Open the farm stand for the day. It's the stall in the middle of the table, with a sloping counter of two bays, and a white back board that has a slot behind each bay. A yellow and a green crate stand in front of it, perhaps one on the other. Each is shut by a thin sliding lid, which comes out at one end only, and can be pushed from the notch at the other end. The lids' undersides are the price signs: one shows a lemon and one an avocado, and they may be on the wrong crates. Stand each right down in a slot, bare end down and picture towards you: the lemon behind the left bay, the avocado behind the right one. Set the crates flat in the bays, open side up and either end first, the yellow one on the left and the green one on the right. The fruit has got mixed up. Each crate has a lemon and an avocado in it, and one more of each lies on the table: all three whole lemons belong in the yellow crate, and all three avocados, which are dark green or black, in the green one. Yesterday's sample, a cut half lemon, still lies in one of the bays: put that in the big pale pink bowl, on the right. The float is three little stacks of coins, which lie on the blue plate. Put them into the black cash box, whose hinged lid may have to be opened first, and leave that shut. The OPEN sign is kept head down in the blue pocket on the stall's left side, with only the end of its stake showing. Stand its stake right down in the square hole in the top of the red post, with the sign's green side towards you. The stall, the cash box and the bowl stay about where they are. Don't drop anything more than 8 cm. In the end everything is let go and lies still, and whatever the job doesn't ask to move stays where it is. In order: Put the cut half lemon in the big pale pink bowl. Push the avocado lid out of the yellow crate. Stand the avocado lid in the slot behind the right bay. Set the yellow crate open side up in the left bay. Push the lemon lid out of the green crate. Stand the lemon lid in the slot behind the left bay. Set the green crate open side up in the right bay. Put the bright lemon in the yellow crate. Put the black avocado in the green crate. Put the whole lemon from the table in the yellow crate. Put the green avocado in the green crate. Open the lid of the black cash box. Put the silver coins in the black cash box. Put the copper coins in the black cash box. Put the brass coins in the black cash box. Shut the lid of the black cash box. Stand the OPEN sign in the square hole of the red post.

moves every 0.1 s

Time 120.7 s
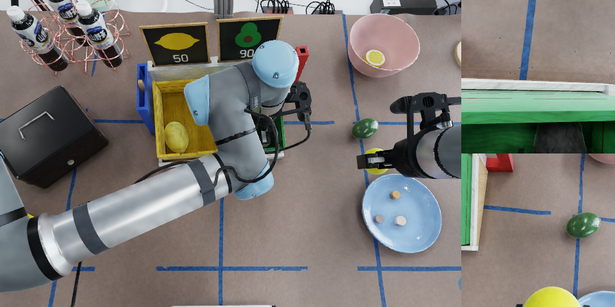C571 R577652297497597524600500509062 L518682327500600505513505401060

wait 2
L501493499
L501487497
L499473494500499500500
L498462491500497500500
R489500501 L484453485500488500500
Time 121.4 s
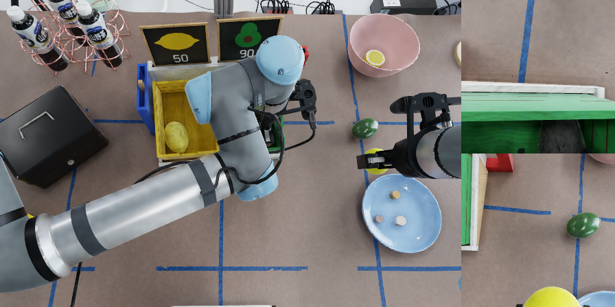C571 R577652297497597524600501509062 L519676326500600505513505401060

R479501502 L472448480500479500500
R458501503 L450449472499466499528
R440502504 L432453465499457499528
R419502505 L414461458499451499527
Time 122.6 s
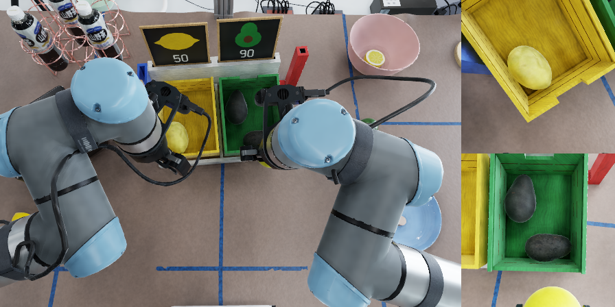C571 R517653301497597524600500509062 L459656295499600503591502458087

R381500504 L387498446499460499500
R389499503 L388501446499460499500
R397498502501500499490 L388503446500460499500
R416498501 L389506446500458499500
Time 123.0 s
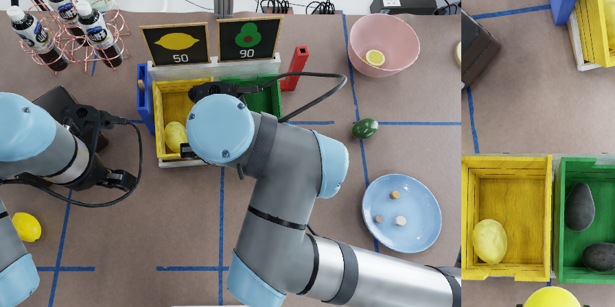C571 R490653302498597524600500509062 L432656282499600502600501490087

R432498500 L389508446500457499500
R454498500 L391513446499453499500
R471499499 L392516446499450499500
R484499499 L400520450499449499500
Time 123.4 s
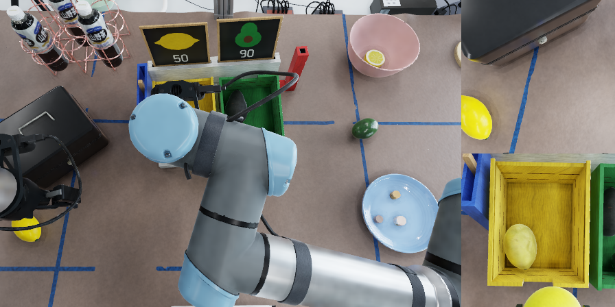C571 R478653302498597525600499509062 L406660270499600501596501528087

R491499499 L408522453499448499500
R495499499 L426521462499454499500
R497499499 L441519469499460499500
R497499499 L460514480500472500500
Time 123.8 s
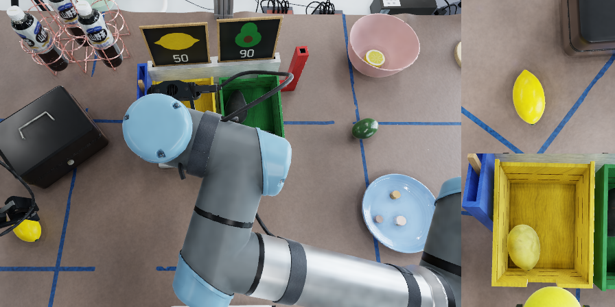C571 R477653302498597525600499509062 L387665260500600500578500563087

R498500499 L474509487500483500500
R498500499 L485505493500491500500
L492502496500496500500
L495501498
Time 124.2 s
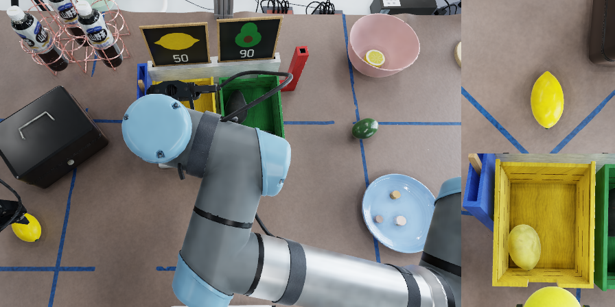C571 R477653302498597525600499509062 L383667258500600500571500571087

L497501499
L497500499
L497500499
L497500499
L498500499
L498500499
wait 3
R501498508500493498490
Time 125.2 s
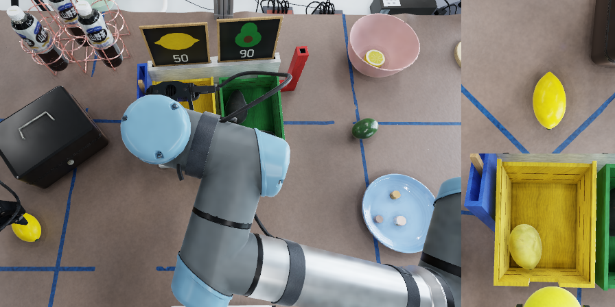C571 R476653302498597525600500509062 L382667258500600500570500571087

R502496515500487497490
R504495530500471493490
R506493544500459490490
R507497553501443486490
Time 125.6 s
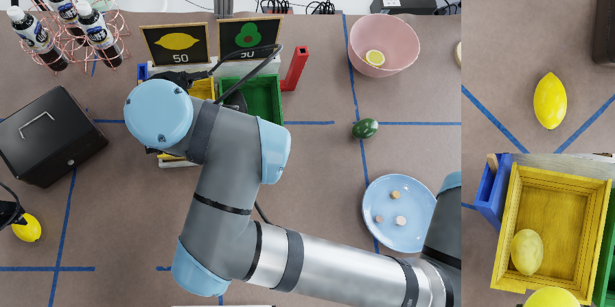C571 R477652308498597524595495529062 L382667258500600500570500571087

R508500559501431483490
R507511557501424481490
R507520554502421480490
R505534547501429482490
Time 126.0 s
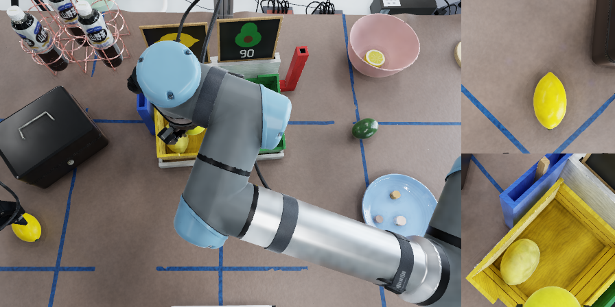C571 R478654320498597524561482577062 L382667258500600500570500571087

R504545542501437484490
R503552535501454489490
R502555528501469492490
R502551522501482496490
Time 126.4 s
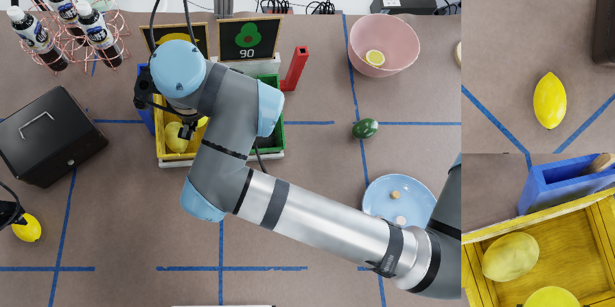C571 R479666329498597524522477595062 L382667258500600500570500571087

R501546517500490498490
R501538513500495499490
R500532510
R500524506
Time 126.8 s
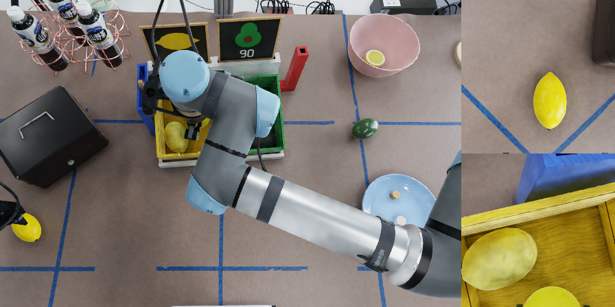C571 R479675333498597524516477596062 L382667258500600500570500571087

R499519504
R500512502500500500514
R500507501500500500512
R500504501500500500512
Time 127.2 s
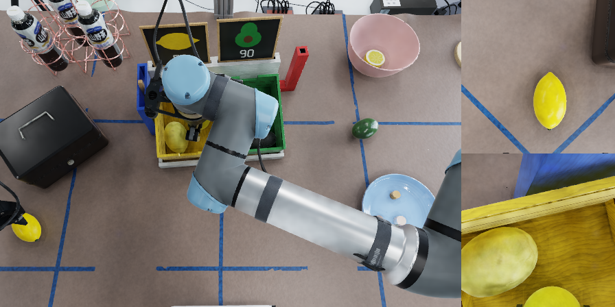C571 R479679333498597524515477596062 L382667258500600500570500571087

R500502500500500500512
R499501500500500500512
hold
hold
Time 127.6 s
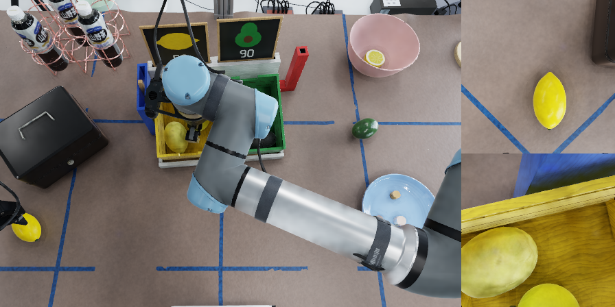C571 R479679334498597524515477596074 L382667258500600500570500571087

hold
R500495499 L497504504500500500486
R500489497 L494508507500500500486
R500480495 L489518512500500501486
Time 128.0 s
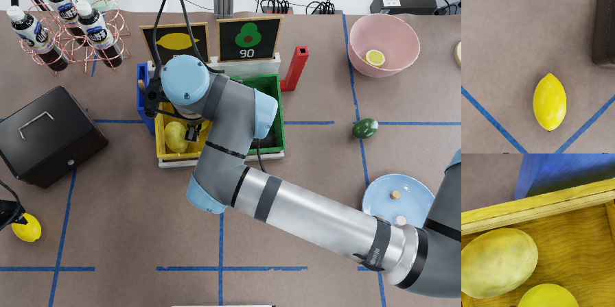C571 R479678333498597524515477596074 L382668259500600500570500571084

R501471493 L486525516
R502467492 L484537517499500501493
R504464492 L484545518
R505467493 L486550515
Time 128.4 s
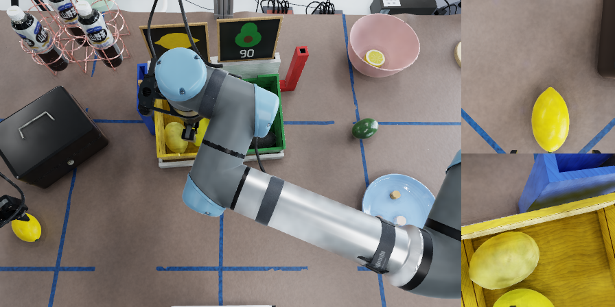C571 R478671331498597524515477596074 L378675262499600500570501571074

R505472494 L489553512
R505481496 L492548507
R505488498 L495543504
R504494500 L497533502
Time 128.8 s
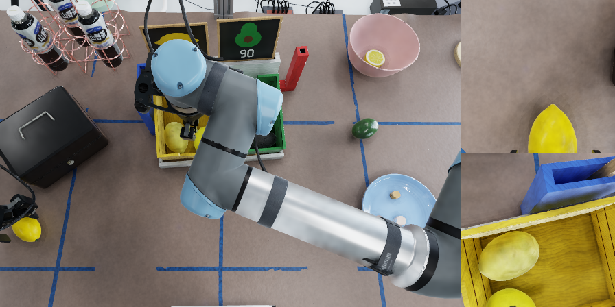C571 R478665330498597524515477596074 L376686265499600499570501571074

R504497501 L498525501
R504499501 L499516500500501500460
R504500502 L500509500500501500460
R504500502 L500505500500501500460
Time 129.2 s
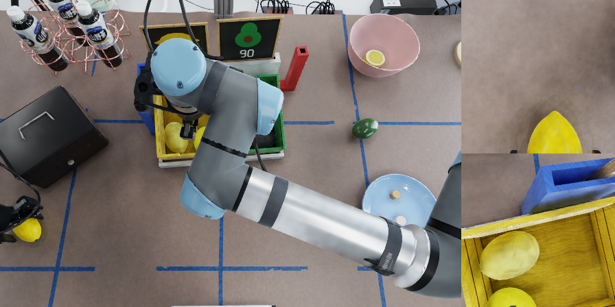C571 R478665330498597524515477596074 L376691265499600499571501571069

R504501502 L500502500
R504501502 L500501500500500500460
R503501501 L500500499500500500460
R503501501 L498497498500500500460
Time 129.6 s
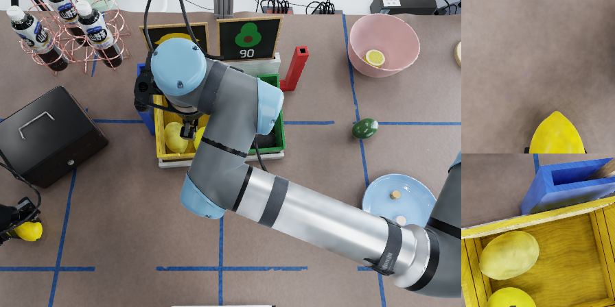C571 R478665330498597524515477596074 L376691265499600499571501571049

R503501501 L497498498500500500460
R503501501 L497498498500500500460
R503501501 L498499499
R503501501
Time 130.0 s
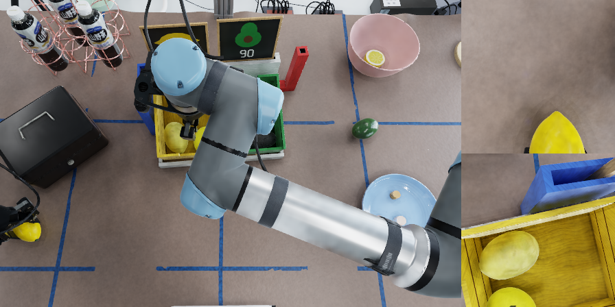C571 R478665330498597524515477596074 L376691264499600499571501571049

R503501501
R503500501
hold
hold
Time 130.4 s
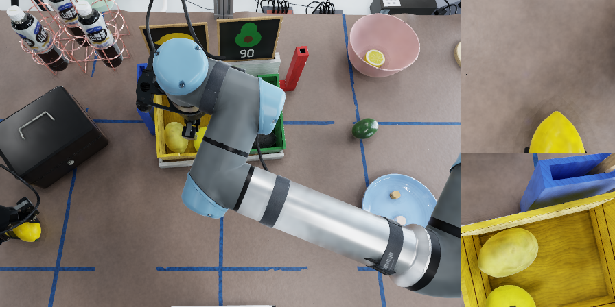C571 R479665330498597524515477596074 L376691264499600499571501571049

hold
hold
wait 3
R506492500499508501514 L500494500
R513483501498516503514 L500489500
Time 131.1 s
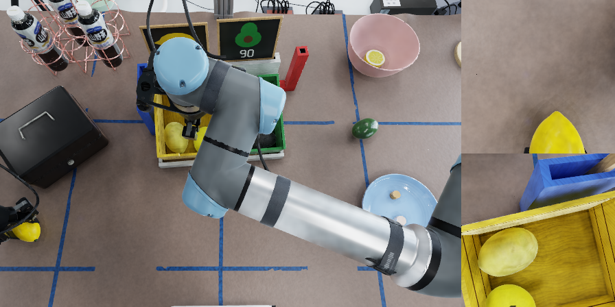C571 R480664330498597524517477596074 L375691264499600499571501571049

R531470501496531505514 L505480502
R547461501495543507514 L509473504500502500490
R569456500495555509507 L525467510501505501490
R586454499494564510500 L538463515502508501490
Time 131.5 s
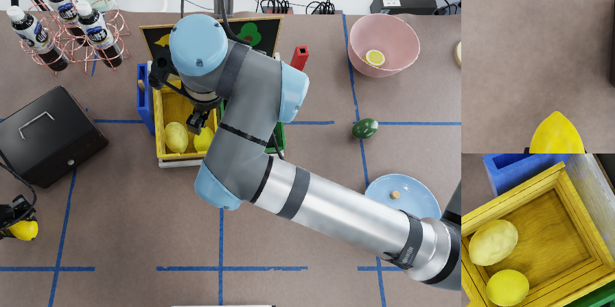C571 R490656330500598521547482586087 L378685265499600500572501569049

R600459499495567510500 L559463523504512502490
R609465498495568510500 L576463529505515502490
R615475498496567509500 L588464534506517502490
R619483498497566509500 L597466536507519503490
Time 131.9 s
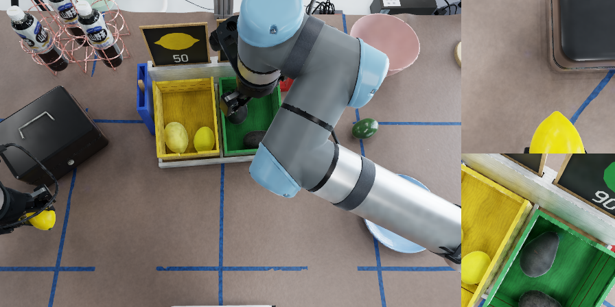C571 R515647330502599516587491548087 L394676272498600504579500561049

R621492498497565508500 L602466537507520503490
R621499498498565508500 L604466538507521503490
R621508498497565508500 L605466538507521503490
R620515498497566508500 L606466539507521503490
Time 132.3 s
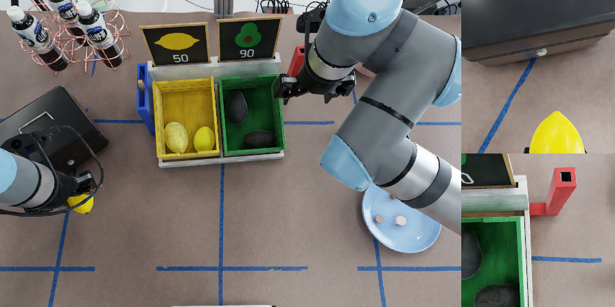C571 R544647330503599512600498496087 L418668281497599510589498546049

R615527498496568508500 L606467539507521503490
R612536498495570508500 L606467539507521503490
R600544498494568507500 L606467539507521503490
R589550497493566506500 L606467539506521503490
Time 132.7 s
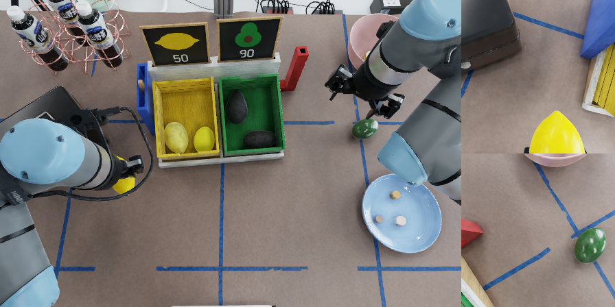C571 R571655330502600507582503442087 L444661291497599516595498530049

R570548497493556504500 L600468536506519503490
R554544498494547503500 L593470533506518503490
R535531498496532502500 L576475526505515502490
R521520499497520501500 L562479521504512502490
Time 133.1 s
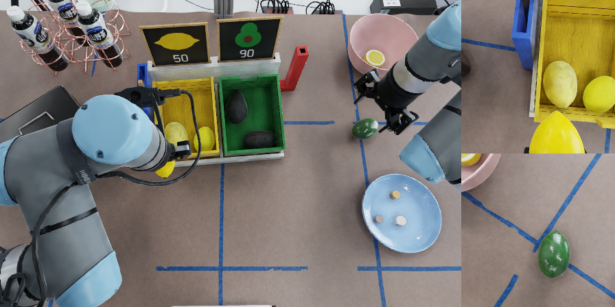C571 R584664329500600502554501416087 L464654299497598521599499517049

R512512499498511500500 L542486513502508501490
R506506500499505500500 L526491508501505501490
R503503500 L515496504
R502502500 L508498501
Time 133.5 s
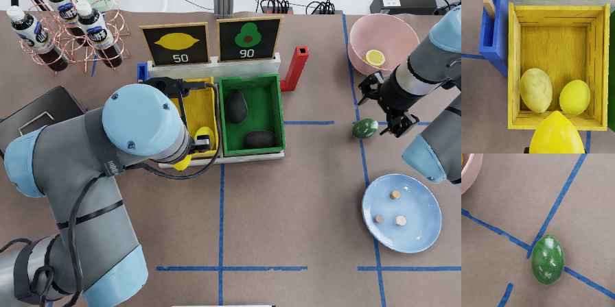C571 R587667329500600500546500411087 L473651302498597523599500510049

L504499500
L502500500
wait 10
L501499508501503502490
L501497515501506503490
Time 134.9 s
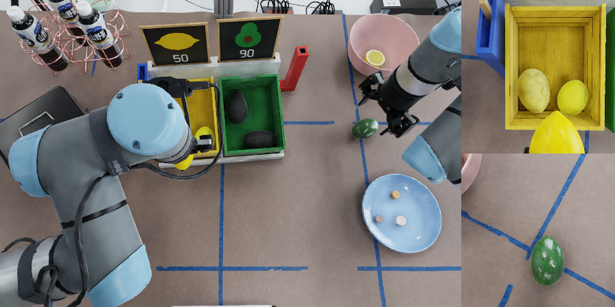C571 R587667329500600500546500411087 L474651302498597523600500510049

L502496531501514507490
L501494545502521510490
L501497559503531515490
L500500569503539519490
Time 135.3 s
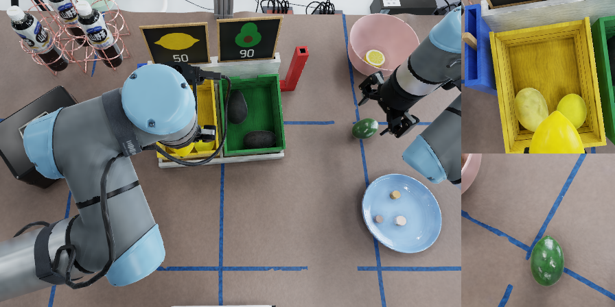C571 R587667329500600500546500411087 L475650309495597525600506497049

L498510572503546523490
L497519573503550525490
L495533566503546523490
L493544559503541521490
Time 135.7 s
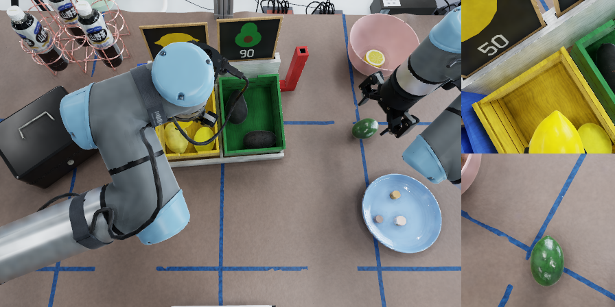C571 R587667329500600500546500411087 L474655328486594532586527457049

L492550548502530515490
L491552539502520510490
L491547529501511506490
L492542523501506503490
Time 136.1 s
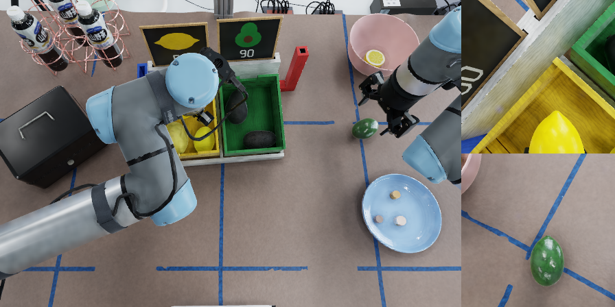C571 R587667329500600500546500411087 L472667338484592536572536441049

L493535517500503502490
L494530513
L495523510
L497517507
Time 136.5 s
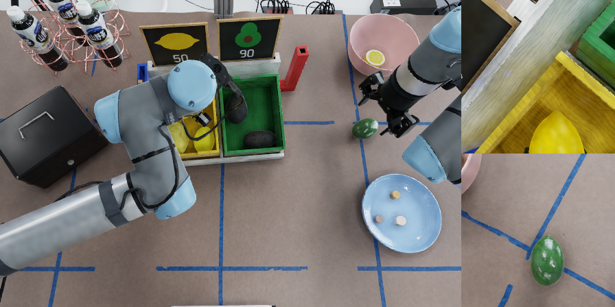C571 R587667329500600500546500411087 L471675341483592536571537440049

L498510505500500500514
L499506503500500499511
L500503502500500499511
L500501502500500499511
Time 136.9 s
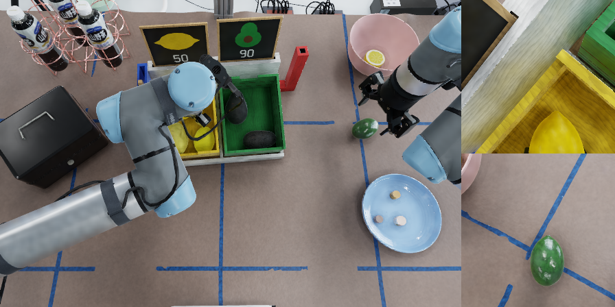C571 R587667329500600500546500411087 L471676342483592536571537440055

L499500501500500500511
hold
hold
hold
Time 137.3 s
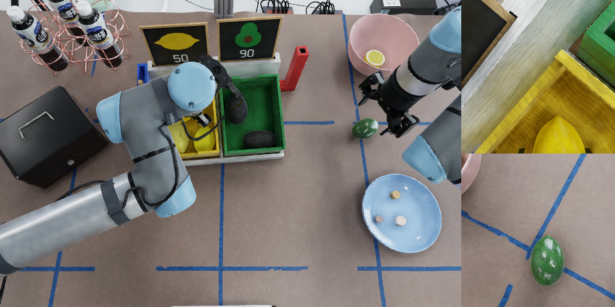C571 R587667329500600500546500411087 L471677342483592536571537440059

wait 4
R503504503500500500491 L501495499
R507508505500500500491 L502490497
R512517508500500500491 L504481493
R516525510 L505473490
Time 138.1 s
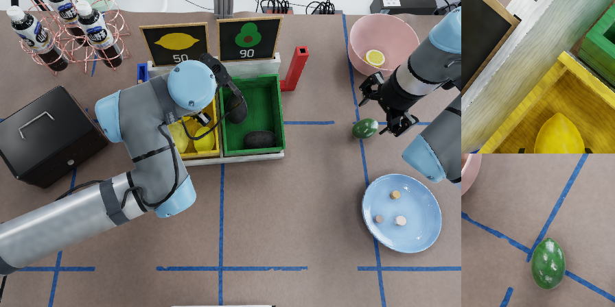C571 R588669330500600500546500411081 L471674341483592536571537440059

R518537511500501500495 L506468488
R520546510 L506465487
R517551508 L505468488
R513554505 L505472489
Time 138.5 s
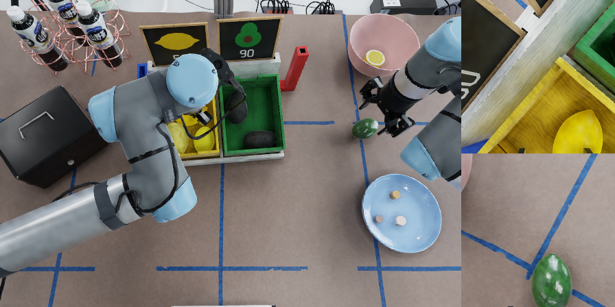C571 R592678333500600500546500411078 L472667339483592536571537440059

R509549503 L504480492
R506544501 L503487495
R504533500 L502493497
R501525500 L502496498
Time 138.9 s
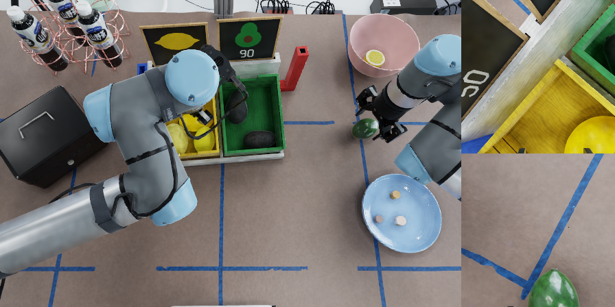C571 R594689333500600500545500411078 L472663337483592536571537440059

R500516499500500500460 L502498499
R500510499500500500460
R500506499500500500460
R500503499
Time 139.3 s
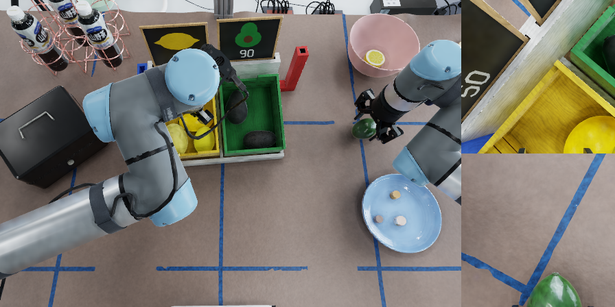C571 R594691333500600500545500411062 L473662337483592536571537440059

R500502499500500500460
R500502499500500500460
R502499498500500500460
R502499498500500500460
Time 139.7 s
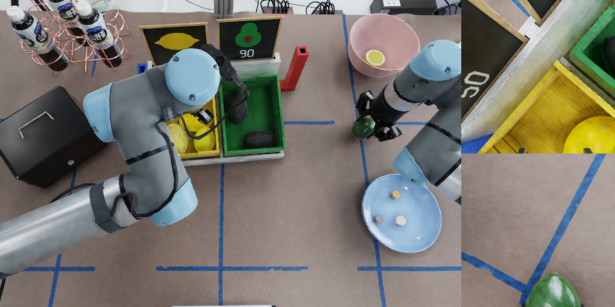C571 R594691333500600501545500411051 L473662337483592536571537440059

R502499498500500500460
R501499498
hold
hold
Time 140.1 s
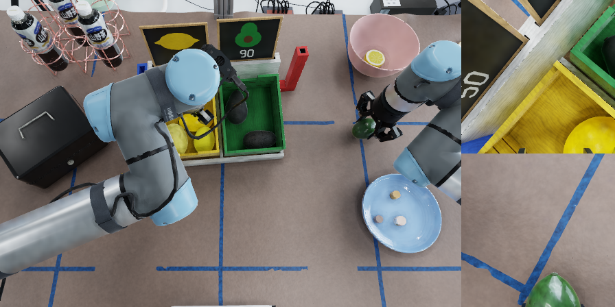C571 R594691333500600501545501411051 L473663337483592536571537440059

hold
hold
hold
hold
R500495500 L493494496503500503515
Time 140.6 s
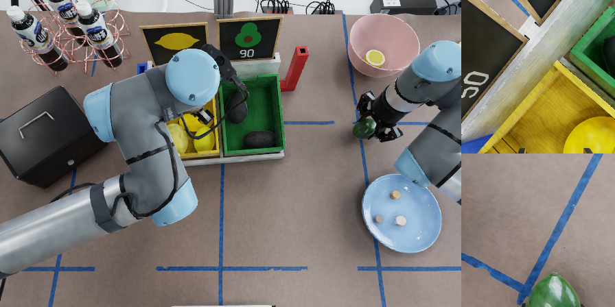C571 R595691333500600500545500411051 L473663337483592536571537440059

R500489501 L486488493505500506515
R496474500501496500490 L470479486509500511515
R493460499502492499490 L455473479511500516515
R480445495504482498490 L436470470514500520507
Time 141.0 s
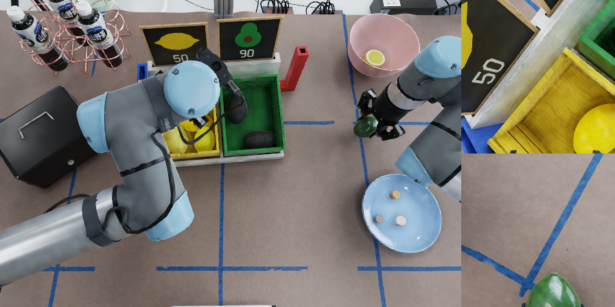C571 R593686332500600501548501412051 L467658334476588542567546442074

R468433490505473497490 L422469463516500523500
R449428483507462496490 L410475458517500524500
R433427476509454495490 L403481454518500524500
R415434469509450495490 L400491453517500524500
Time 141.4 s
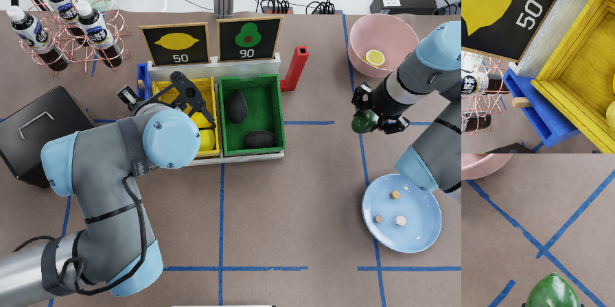C571 R583670329502600507570503429051 L447652325460575553557565450074

R404441465510449494490 L399499452517501524500
R396451462509451495490 L401512453517501524500
R391460460509453495490 L404522454518501525500
R387469458508457495490 L415530459518501524500
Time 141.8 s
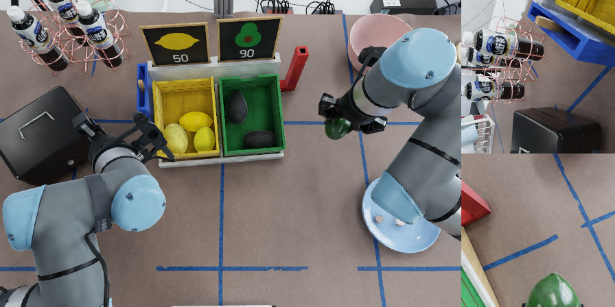C571 R559658320502599515593503463051 L423655313447557562542582461074

R384476457508459496490 L426535464517502523500
R388482458507464496490 L443534472514502519500
R393486460507467497490 L457532479512502516500
R411490466505474498490 L472523487508502511500
